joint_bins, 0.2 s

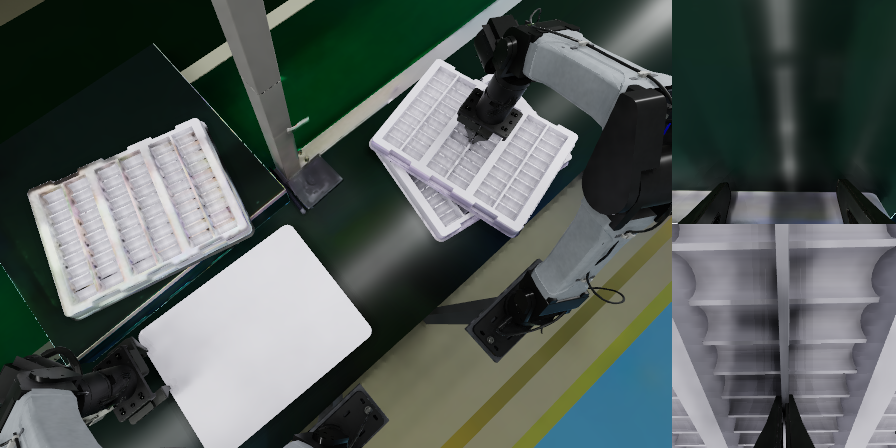R joints -29 113 83 -63 0 48, 325 -345 56, -6 2 -100, -94 -35 5, 4. L joints 32 118 79 -58 6 -55, 276 426 15, -1 -16 -99, 99 10 -3, 77. Camera 169 97 733, 22 -14 -96, -54 -84 0

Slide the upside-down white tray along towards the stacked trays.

128 127 127 127 128 100 0 117 122 119 131 129 124 209
